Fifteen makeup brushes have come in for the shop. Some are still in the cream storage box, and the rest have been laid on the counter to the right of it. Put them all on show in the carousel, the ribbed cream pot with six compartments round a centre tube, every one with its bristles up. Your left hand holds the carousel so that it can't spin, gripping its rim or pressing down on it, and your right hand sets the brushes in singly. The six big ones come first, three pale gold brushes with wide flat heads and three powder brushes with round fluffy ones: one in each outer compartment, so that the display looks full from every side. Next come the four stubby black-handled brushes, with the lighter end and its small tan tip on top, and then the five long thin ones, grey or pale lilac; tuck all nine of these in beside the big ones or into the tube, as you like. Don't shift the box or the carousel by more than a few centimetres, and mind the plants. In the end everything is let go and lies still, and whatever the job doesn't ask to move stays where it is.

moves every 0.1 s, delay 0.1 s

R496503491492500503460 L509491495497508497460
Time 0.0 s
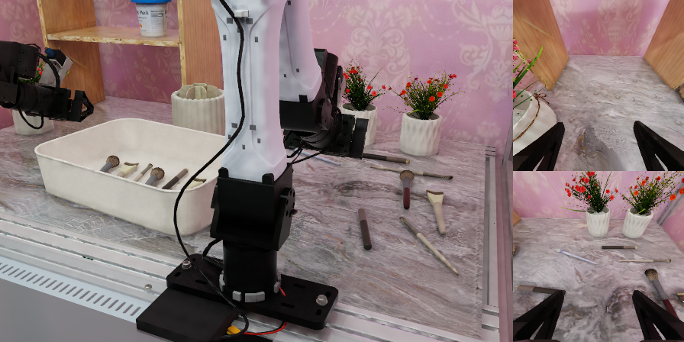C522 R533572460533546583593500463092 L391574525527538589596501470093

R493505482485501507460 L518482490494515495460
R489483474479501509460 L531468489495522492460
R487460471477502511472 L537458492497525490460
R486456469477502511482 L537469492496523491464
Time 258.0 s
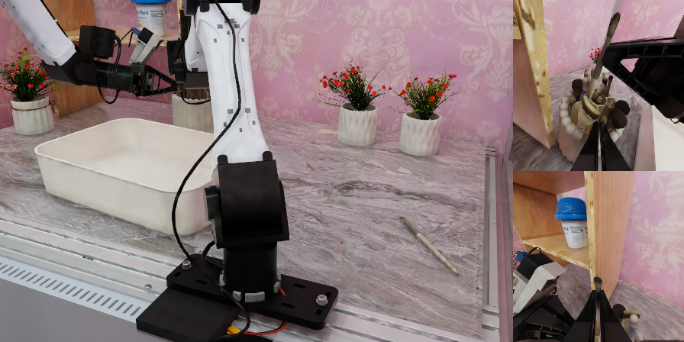C522 R460541523477499597597499523006 L454560518599515503508469405004

R502531501496502500495 L499514498495500503500
R502528500496502500495 L499514497495500503500
R502525500497502501495 L499514497495500503500
R502522500497502501495 L499514497495500503500
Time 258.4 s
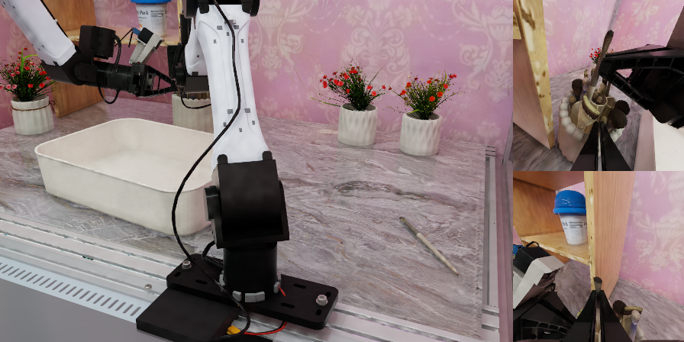C522 R460543523477500597597499523006 L454560518599515503508469405004

R502522501497502501495 L499514497495500503500
R502523501497502501495 L499514497495500503500
R502523501497502501495 L499514497495500503500
R502521500497502500495 L499514497495500503500
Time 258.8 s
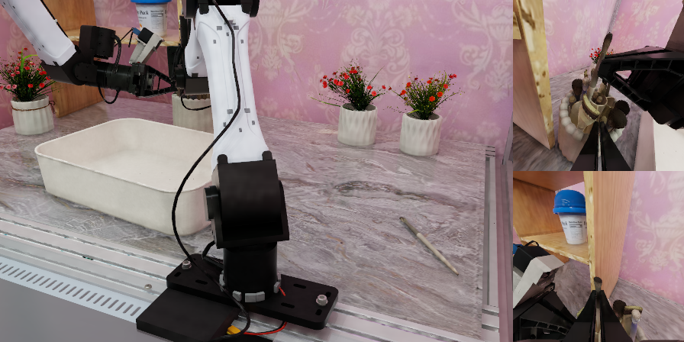C522 R461546523478501598598499522006 L454560518599515503508469405004

R502512500 L499514497495500503500
L499514497495500503500
R501502500 L499514497495500503500
L499514498495500503500
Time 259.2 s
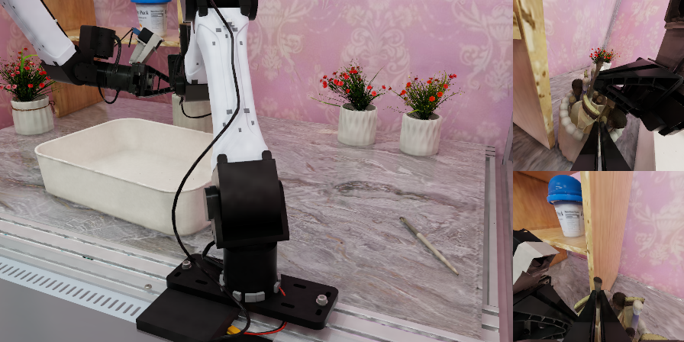C522 R461548523479502598598499521006 L454560518599515503508469405004

L499514498495500503500
L499514498495500503500
L499514498495500503500
L499514497495500503500
L499514497495500503500
L499514497495500503500
L499514498495500503500
R500502500499499500514 L499514498495500503500
R500502500499499500510 L499514498495500503500
R500502500499500500507 L499514497495500503500
L499514498495500503500
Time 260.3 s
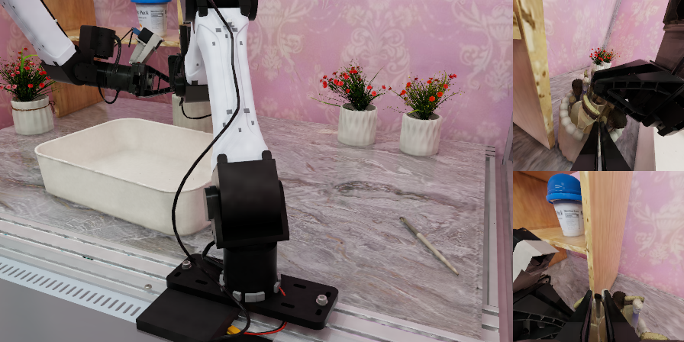C522 R461549523480502598598499520016 L454560518599515503508469405004

L499514497495500503500
L499514497495500503500
L499514497495500503500
R502490495497500498500 L499514498495500503500
R505480490495500497500 L499514498495500503500
R513478479492501493500 L499514498495500503500
R520475471491502490500 L499514497495500503500
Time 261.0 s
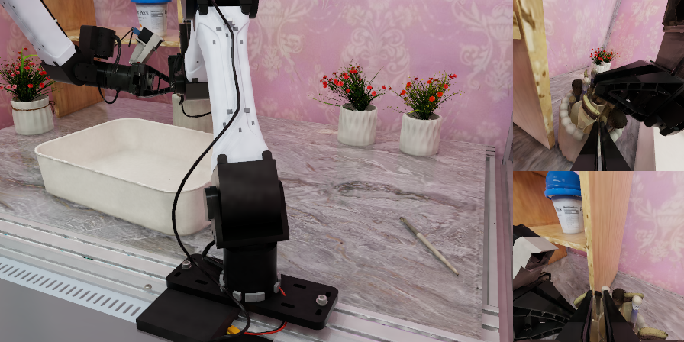C522 R462550521480509597598499521015 L454560518599515503508469405004

R526476466491503487500 L499514497495500503500
R531482466491504486500 L499514498495500503500
R535492465489504485500 L499514498495500503500
R535499465487504484500 L499514497495500503500
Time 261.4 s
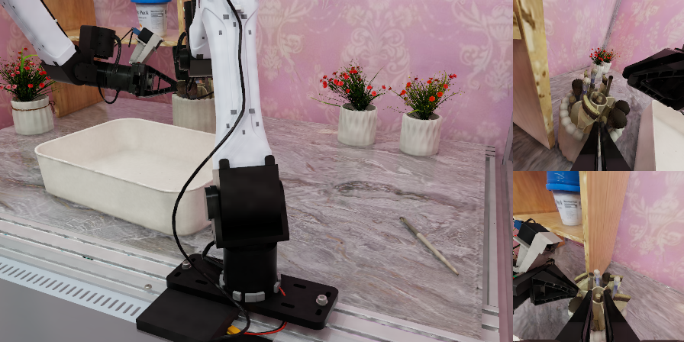C522 R469546510483523596598491519015 L454560518599515503508469405004

R535501465487504484500 L499514498495500503500
R535500465487503484500 L499514497495500503500
R535500464487503485506 L499514498495500503500
R535501464487503485506 L499514498495500503500
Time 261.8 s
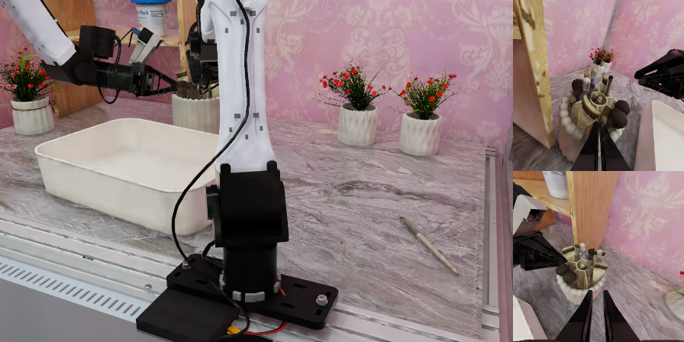C522 R478549500490537592597482518016 L454560518599515503508469405004

R535502463486502485500 L499514497495500503500
R535503463486502485500 L499514497495500503500
R534504463485502486500 L499514498495500503500
R534505462485502487500 L499514497495500503500
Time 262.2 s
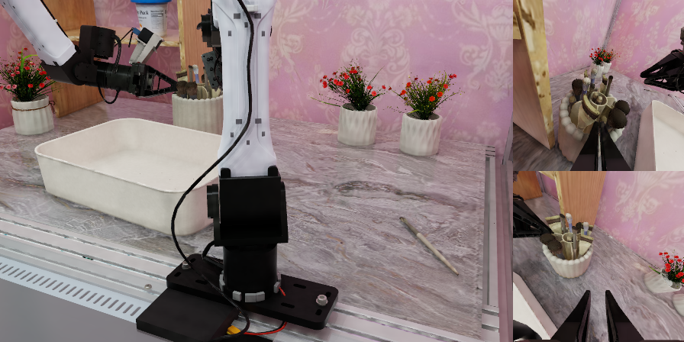C522 R490552489499554584594472519021 L454560518599515503508469405004

R534506462484502487500 L499514498495500503500
R534506461484501488500 L499514498495500503500
R533506461484501488500 L499514497495500503500
R533506461484501489500 L499514497495500503500
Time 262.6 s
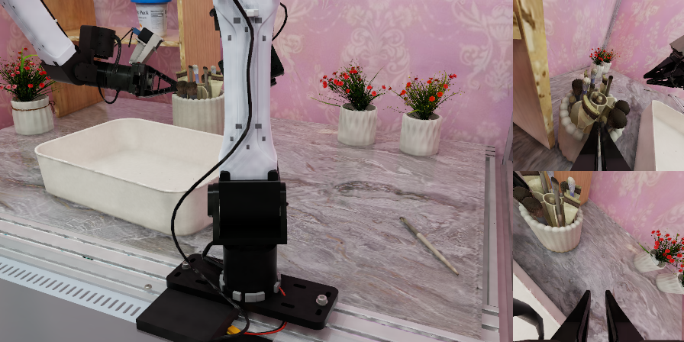C522 R500555478507567574592466521021 L454560518599515503508469405004

R532506461484501489500 L499514498495500503500
R532506461483501490500 L499514497495500503500
R532505461483501491500 L499514497495500503500
R532504462483501492500 L499514498495500503500
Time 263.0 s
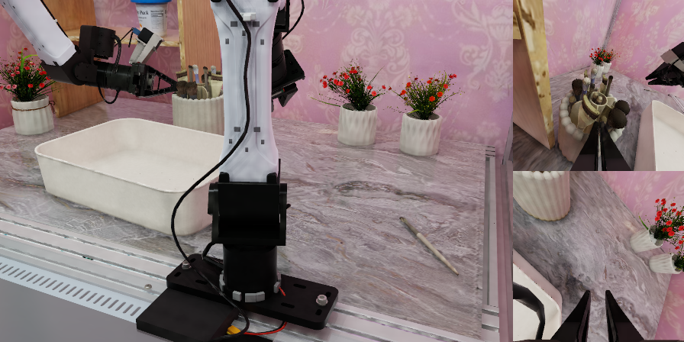C522 R510560467515579560590464525021 L454560518599515503508469405004

R532501463484501493500 L499514498495500503500
R531499465485500493500 L499514498495500503500
R531497467485500494500 L499514498495500503500
R531496468485500495500 L499514498495500503500
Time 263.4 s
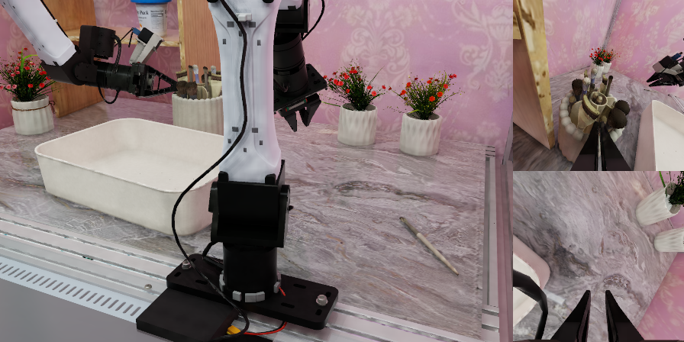C522 R520565456521588543589465529021 L454560518599515503508469405004

R531498468485501496500 L499514497495500503500
R530502468484501497500 L499514497495500503500
R529507466482501499500 L499514498495500503500
R529508466482501500500 L499514498495500503500
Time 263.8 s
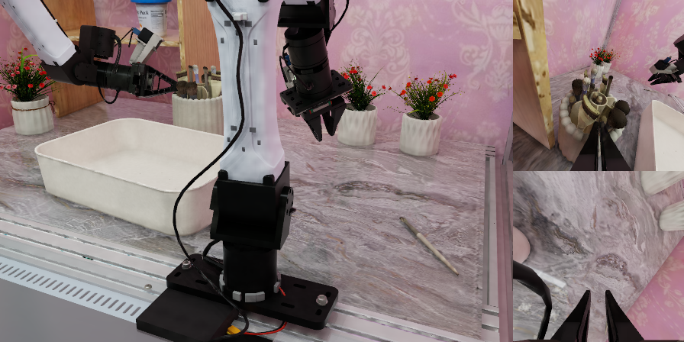C522 R530567446524593527590468530021 L454560518599515503508469405004

R529507466482501501500 L499514498495500503500
R528507466482501502500 L499514498495500503500
R527507467482501503500 L499514497495500503500
R527508466483501504500 L499514497495500503500
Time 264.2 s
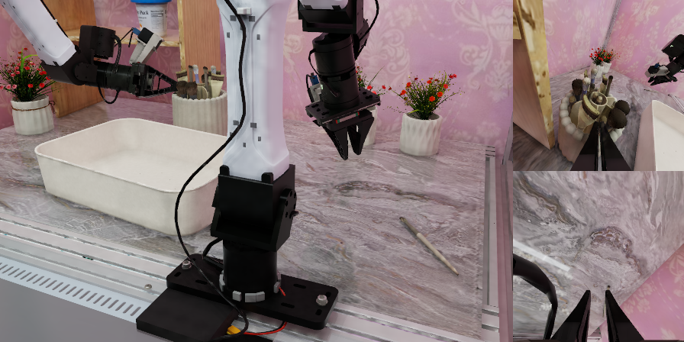C522 R539571437522597511592475530021 L454560518599515503508469405004

R527508466483501505500 L499514497495500503500
R527509465483502506500 L499514497495500503500
R525510467484501508500 L499514498495500503500
R522509469485501508500 L499514498495500503500
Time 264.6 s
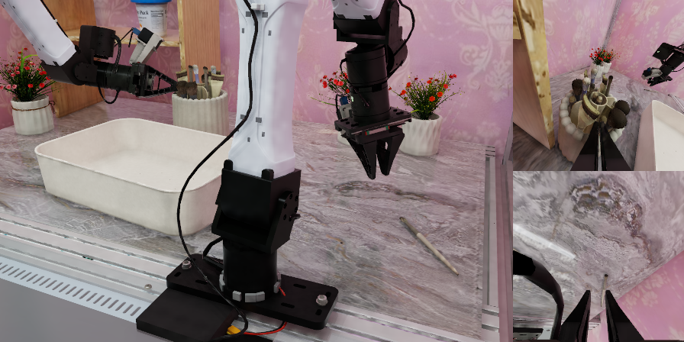C522 R550577427516598492596486526021 L454560518599515503508469405004

R515505476488499507500 L499514498495500503500
R511504481491499506500 L499514498495500503500
R509503484493499505500 L499514497495500503500
R509503485494499505500 L499514497495500503500
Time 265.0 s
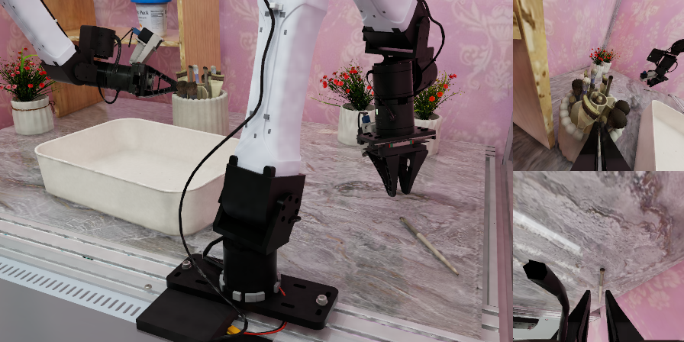C522 R555581421510598483597494524021 L454560518599515503508469405004

R508503486494499504500 L499514498495500503500
R507501488495499504500 L499514497495500503500
R504498491496499503500 L499514498495500503500
R503498492497499503500 L499514498495500503500
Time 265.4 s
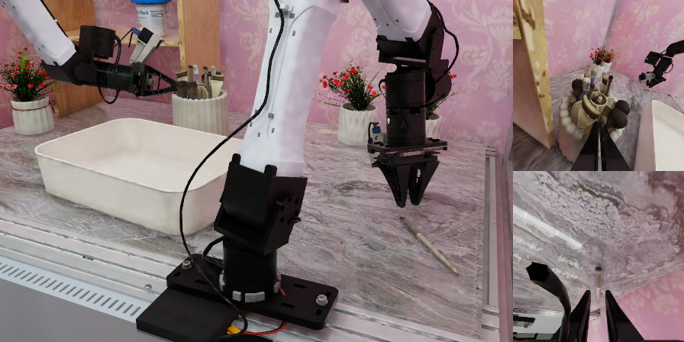C522 R558584418507598480597498522021 L454560518599515503508469405004

R502499492497499503500 L499514497495500503500
R502501491497499503500 L499514498495500503500
R502502491497500503500 L499514497495500503500
R502499493498499502500 L499514497495500503500
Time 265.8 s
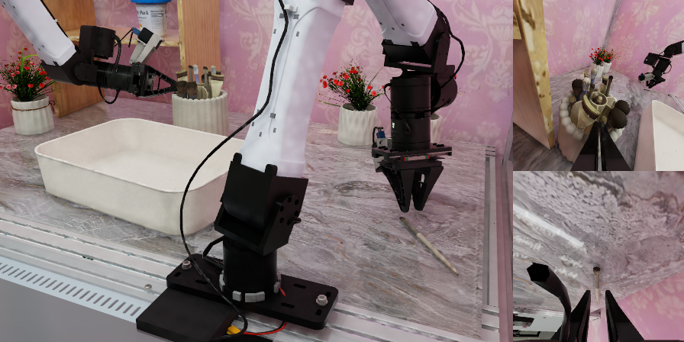C522 R559586417505597478598499521021 L454560518599515503508469405004

R501498495 L499514497495500503500
R501496496 L499514497495500503500
R500496496 L499514498495500503500
R500496496 L499514498495500503500
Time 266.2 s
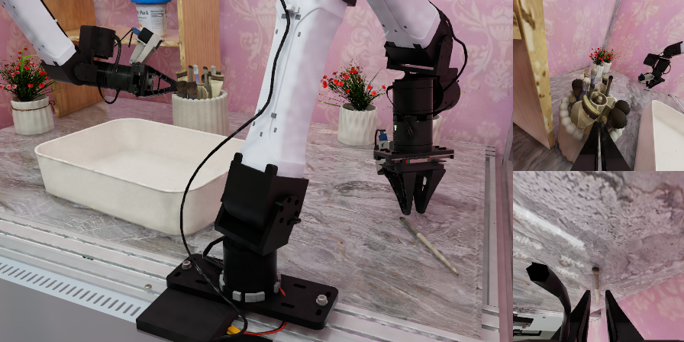C522 R559586417505597478598500521021 L454560518599515503508469405004

R500496496 L499514497495500503500
R500496496 L499514497495500503500
R499496497 L499514498495500503500
R499496498 L499514497495500503500
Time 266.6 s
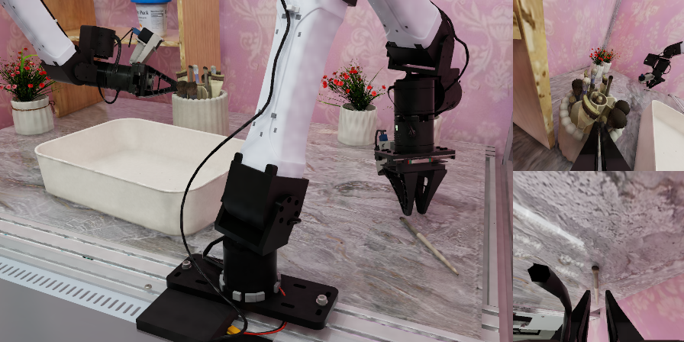C522 R559586416505597477598500522021 L454560518599515503508469405004

R499497499 L499514498495500503500
R499498500 L499514497495500503500
L499514498495500503500
L499514498495500503500
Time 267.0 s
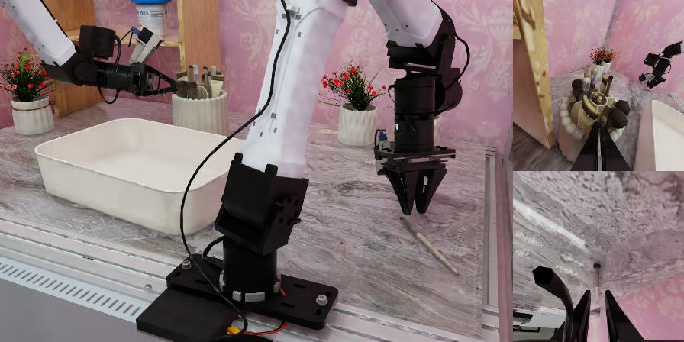C522 R559585415504597476597501523021 L454560518599515503508469405004

L499514497495500503500
L499514498495500503500
L499514498495500503500
L499514497495500503500
L499514497495500503500
L499514498495500503500
L499514497495500503500
R501504502 L499514497495500503500
R502509503 L499514497495500503500
R502515503 L499514497495500503500
R501520503 L499514498495500503500
R499523501 L499514498495500503500
R497525498 L499514498495500503500
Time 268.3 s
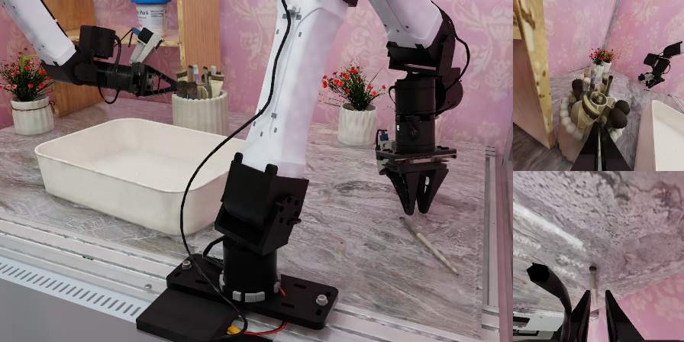C522 R560586416506597478597499523021 L454560518599515503508469405004

R496521497 L499514497495500503500
R496518497 L499514497495500503500
R496514497 L499514498495500503500
R496513497 L499514497495500503500
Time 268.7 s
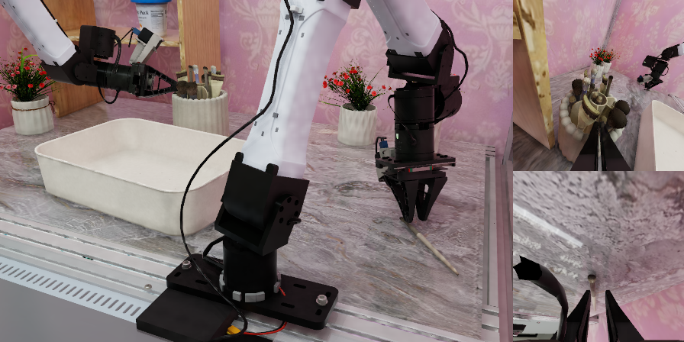C522 R560589416506597478597499523021 L454560518599515503508469405004

R496513497498501502500 L499514497495500503500
R495512497498501502500 L499514498495500503500
R496511497498501502500 L499514497495500503500
R497506498 L499514498495500503500
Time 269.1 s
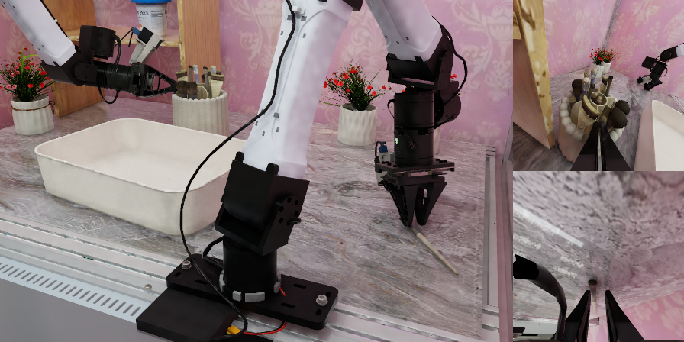C522 R559592416505597477598501522021 L454560518599515503508469405004

R499503499 L499514497495500503500
R498503499 L499514497495500503500
R499503499500500501479 L499514497495500503500
R498503499500500501479 L499514497495500503500
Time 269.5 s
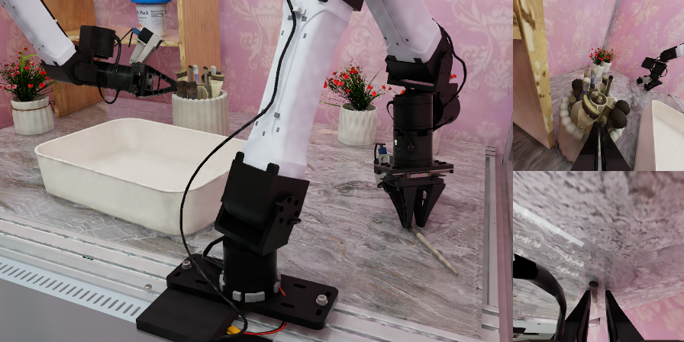C522 R559592416505597477598500522014 L454560518599515503508469405004

R499503500500500500494 L499514497495500503500
R499503500500500501495 L499514498495500503500
R499503499500500501495 L499514497495500503500
R499503500500500501495 L499514497495500503500
R495484499500502501495 L499514497495500503500
R492465498501504501495 L499514498495500503500
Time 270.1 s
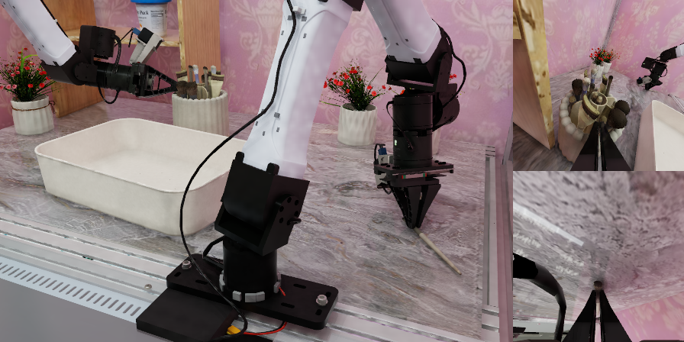C522 R559592416505597476598500522006 L454560518599515503508469405004

R488445504505506497495 L499514498495500503500
R486425514510506493495 L499514497495500503500
R481417529515504489495 L499514497495500503500
R473421536517502490495 L499514497495500503500
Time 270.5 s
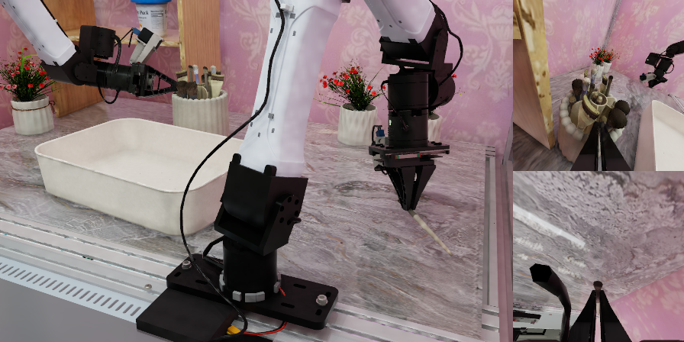C522 R556577419509598482598494518006 L454560518599515503508469405004

R466437535516500493495 L499514497495500503500
R464448532514499495495 L499514498495500503500
R467455530514499497495 L499514497495500503500
R471458530514498497495 L499514497495500503500
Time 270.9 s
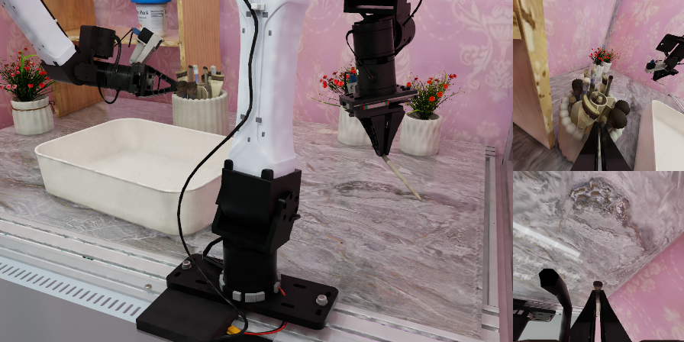C522 R546565429515599494597487520006 L454560518599515503508469405004

R473460530515499497495 L499514497495500503500
R472461531515498497495 L499514498495500503500
R471461532516498498495 L499514497495500503500
R472461533517498498495 L499514497495500503500
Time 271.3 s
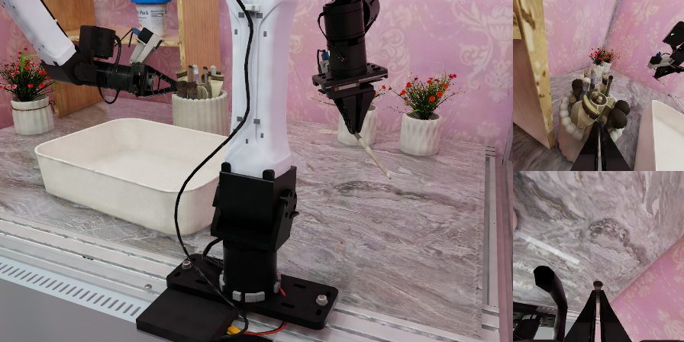C522 R535559440516599505596483524006 L454560518599515503508469405004

R472461533517499499495 L499514497495500503500
R472461535518499499495 L499514497495500503500
R471461536519499500495 L499514498495500503500
R471463536519499501495 L499514497495500503500
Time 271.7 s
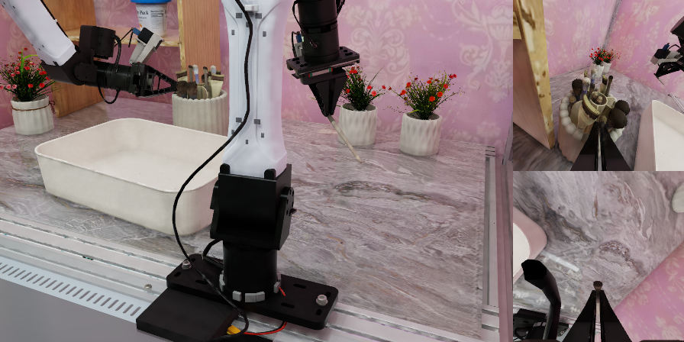C522 R526554449515598515595481526006 L454560518599515503508469405004

R471463537519499502495 L499514497495500503500
R471463539519499502495 L499514497495500503500
R471464541519500503495 L499514497495500503500
R471467541518500504495 L499514498495500503500
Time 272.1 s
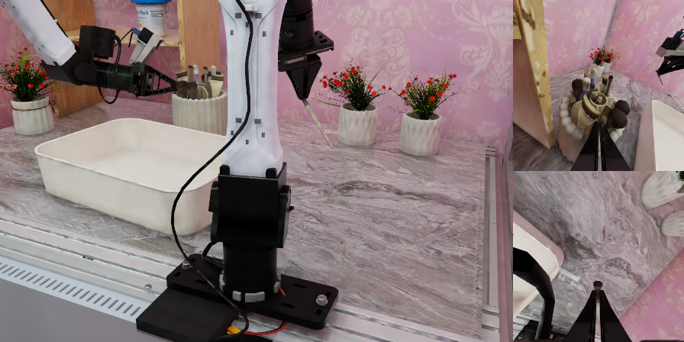C522 R517550457513596525594480527006 L454560518599515503508469405004

R470470541518500505495 L499514498495500503500
R470470541518500506495 L499514498495500503500
R469469542518501506495 L499514498495500503500
R469468543518501507495 L499514497495500503500
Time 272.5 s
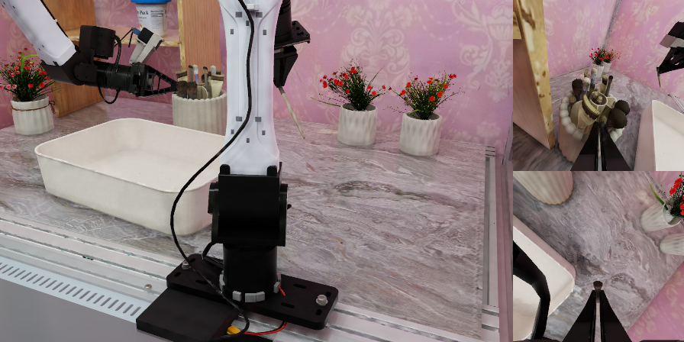C522 R506547469507593536595482526006 L454560518599515503508469405004

R468467543518501507495 L499514497495500503500
R468467542518501508495 L499514497495500503500
R468466542518501509495 L499514498495500503500
R468466543518502509495 L499514497495500503500
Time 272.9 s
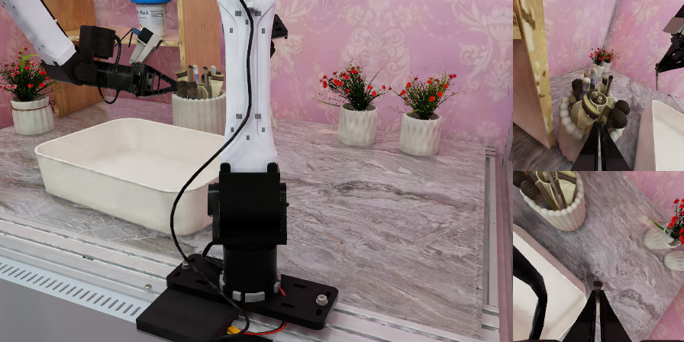C522 R496544479502589545596486525006 L454560518599515503508469405004

R468465543517502510495 L499514497495500503500
R467465543517502510495 L499514498495500503500
R468464541517502510495 L499514498495500503500
R470465536516502510495 L499514497495500503500
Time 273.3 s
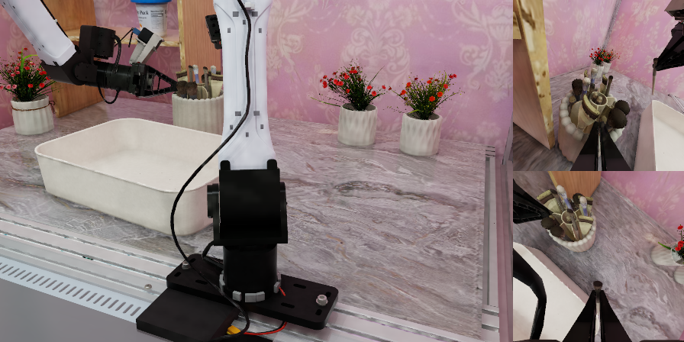C522 R486542490495585552597491523006 L454560518599515503508469405004

R476466531515501509495 L499514497495500503500
R480466527513501508495 L499514497495500503500
R484466524513501507495 L499514498495500503500
R485466522512501506495 L499514498495500503500
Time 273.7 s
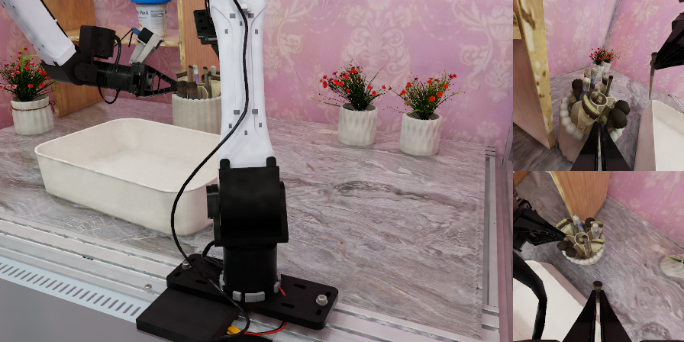C522 R480541496491582556598496522006 L454560518599515503508469405004

R486468519511500505495 L499514498495500503500
R487468518511500504495 L499514497495500503500
R489470516511500504495 L499514497495500503500
R490470514511500504495 L499514498495500503500
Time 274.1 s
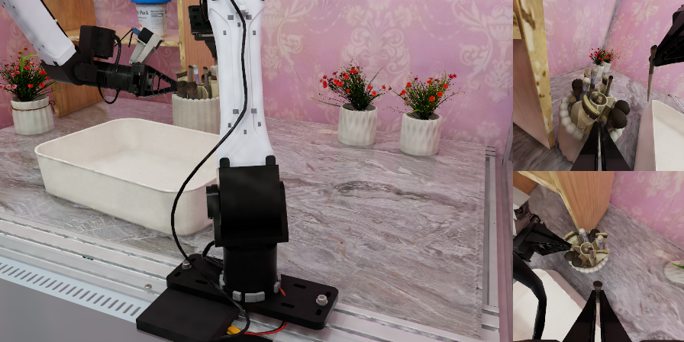C522 R477540500489580559598498521006 L454560518599515503508469405004

R490469515511500504495 L499514498495500503500
R490468516511500504495 L499514497495500503500
R492469514510500503495 L499514497495500503500
R494470512510500503495 L499514498495500503500
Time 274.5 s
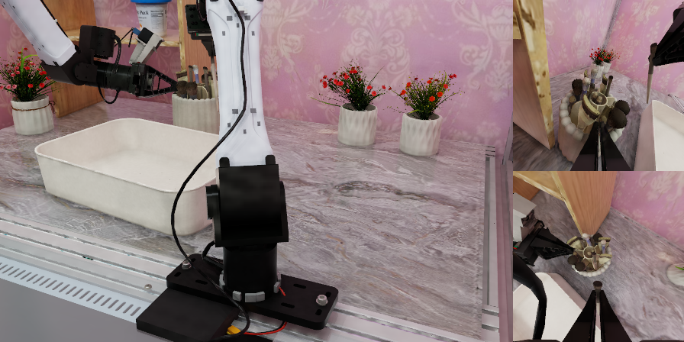C522 R475539502488579560598500521006 L454560518599515503508469405004

R496471509509500502495 L499514497495500503500
R496471509509499502495 L499514497495500503500
R496471509509499502495 L499514498495500503500
R496472508509499502495 L499514498495500503500
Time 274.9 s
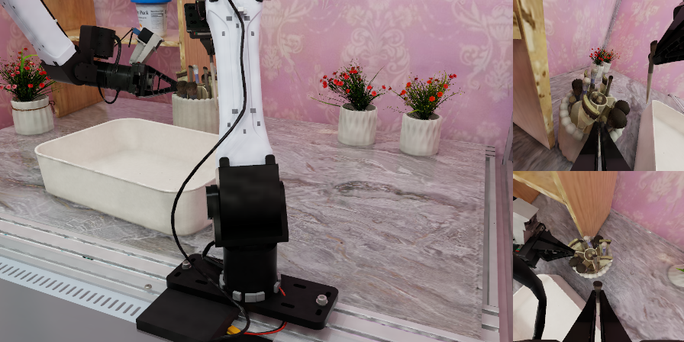C522 R475538502487579561598500520006 L454560518599515503508469405004

R497476507508499501495 L499514497495500503500
R498483504506500501495 L499514497495500503500
R499487501504500501495 L499514497495500503500
R500489500 L499514498495500503500
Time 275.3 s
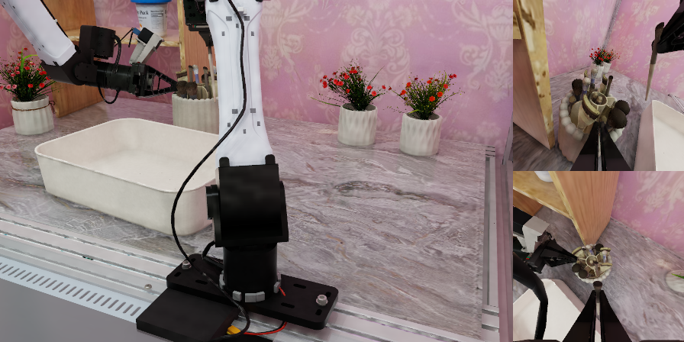C522 R474534504486575565598500521006 L454560518599515503508469405004

R500491499 L499514497495500503500
R500491498 L499514497495500503500
R501492498 L499514498495500503500
R501493498 L499514497495500503500
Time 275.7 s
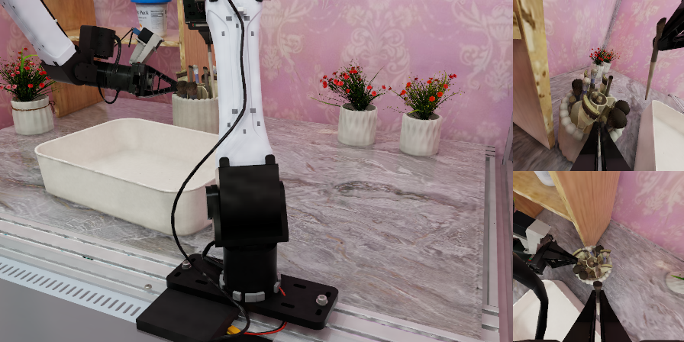C522 R474533504486574565598500521006 L454560518599515503508469405004

R500496499 L499514498495500503500
L499514498495500503500
L499514497495500503500
L499514497495500503500
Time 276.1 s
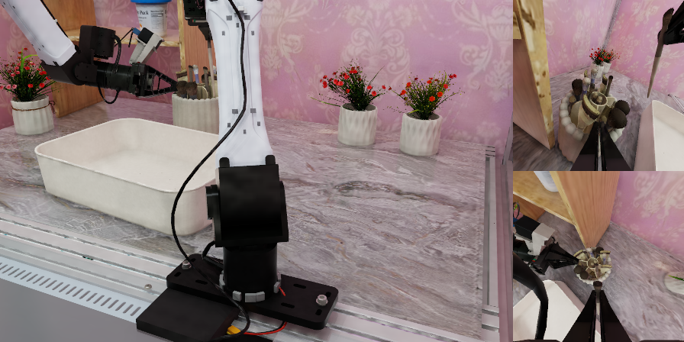C522 R474532504486573566598500521006 L454560518599515503508469405004

L499514498495500503500
L499514497495500503500
L499514497495500503500
L499514498495500503500
L499514497495500503500
L499514497495500503500
R500502500 L499514498495500503500
R499492506508500501495 L499514498495500503500
R497483512516500503495 L499514497495500503500
R496477513523500504495 L499514497495500503500
R494470512528501505495 L499514497495500503500
R493465512531501506495 L499514497495500503500
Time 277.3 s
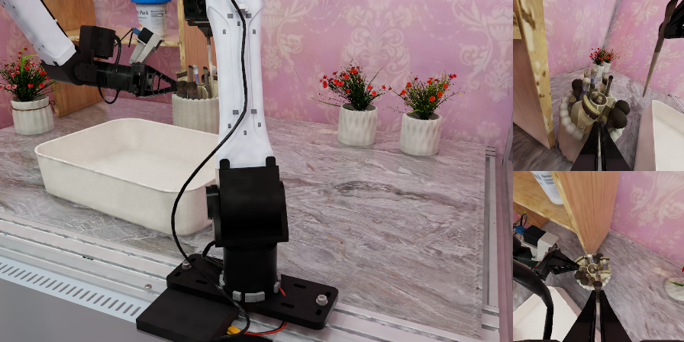C522 R473529506484563576598500521006 L454560518599515503508469405004

R494462512532501506495 L499514498495500503500
R495462511532501506495 L499514497495500503500
R496463509532501507495 L499514497495500503500
R495470507527501506495 L499514498495500503500
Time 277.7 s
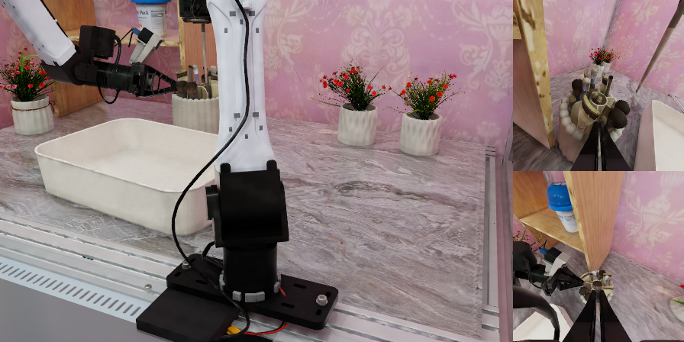C522 R470522507480539590598500522006 L454560518599515503508469405004

R495475505523501505495 L499514497495500503500
R497485505516501503495 L499514498495500503500
R499496503511501502495 L499514497495500503500
R502505502507502501495 L499514497495500503500
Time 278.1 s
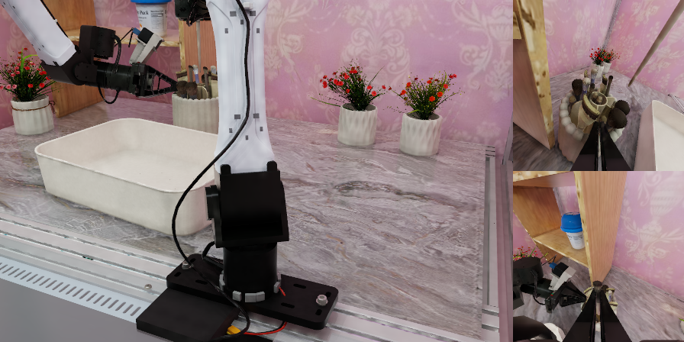C522 R468518509478523595597500523006 L454560518599515503508469405004

R502514502504502501495 L499514497495500503500
R502520502502502500495 L499514497495500503500
R502524502 L499514497495500503500
R502528503 L499514498495500503500
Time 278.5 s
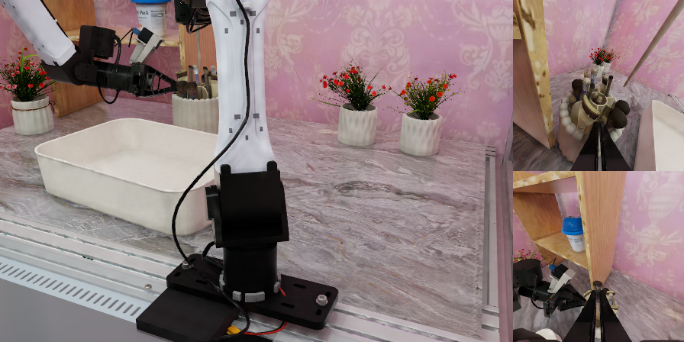C522 R468520508478519596597500523006 L454560518599515503508469405004

R502532504 L499514498495500503500
R502535505 L499514497495500503500
R502538505 L499514497495500503500
R502542505499502500495 L499514497495500503500
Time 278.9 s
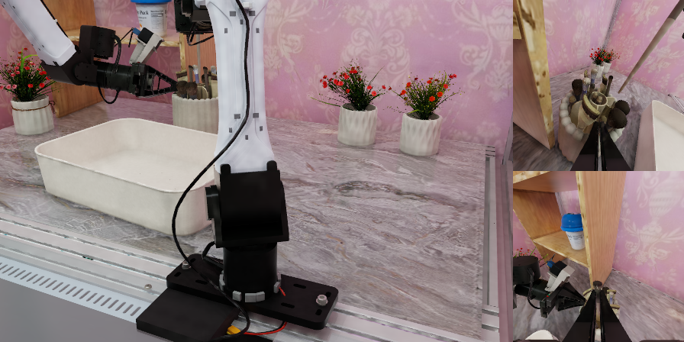C522 R468525509478518596597500522006 L454560518599515503508469405004

R502545505 L499514498495500503500
R502548505 L499514497495500503500
R501549505 L499514497495500503500
R502537504 L499514497495500503500
